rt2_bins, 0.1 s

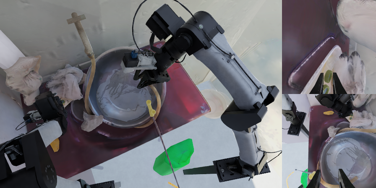R 304 58 283, -14 67 -73, 98 18 -2, 31. L 397 432 32, 68 35 -65, 67 9 74, 17. Camera 36 98 771, 42 -7 -91, -17 -98 0

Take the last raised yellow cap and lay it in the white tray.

0 128 128 128 128 128 128 170 122 126 134 128 129 128 208
